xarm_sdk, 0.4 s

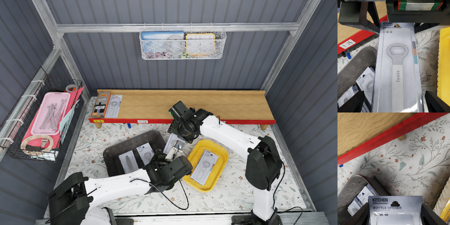R 363 3 143, 35 20 -91, -35 -88 -33, 67. L 251 52 141, 79 -6 -61, -33 -88 -34, 88. Camera -107 54 902, 62 -1 -78, -2 -100 -1
right.set_servo_cartesian([363.3, 3.0, 143.4, -160.1, -13.7, -26.7])
right.set_gripper_position(614)
left.set_servo_cartesian([251.4, 51.9, 141.3, -151.0, -45.6, -42.1])
left.set_gripper_position(807)

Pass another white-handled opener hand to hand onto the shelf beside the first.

right.set_gripper_position(492)
left.set_servo_cartesian([251.5, 48.9, 136.6, -151.8, -45.3, -42.1])
left.set_gripper_position(814)
